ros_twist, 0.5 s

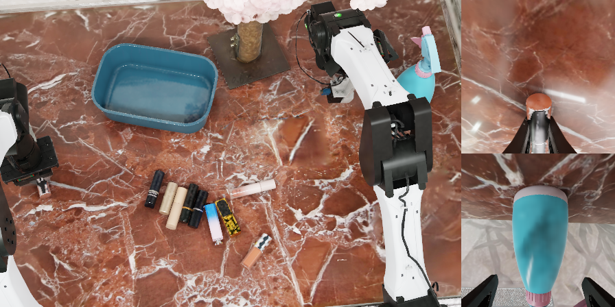R 456 -371 116, 4 -81 -58, 100 5 -1, 87. L 346 337 17, -3 0 -100, 28 -96 -1, 20. Camera -128 3 1149, 40 -3 -92, -9 -100 0

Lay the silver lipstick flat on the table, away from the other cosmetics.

right_twist: {linear: {x: 0.000, y: 0.000, z: 0.000}, angular: {x: 0.00, y: 0.00, z: 0.00}}
right_gripper: {position: 0.088}
left_twist: {linear: {x: -0.003, y: -0.001, z: 0.001}, angular: {x: 0.00, y: 0.00, z: 0.00}}
left_gripper: {position: 0.000}
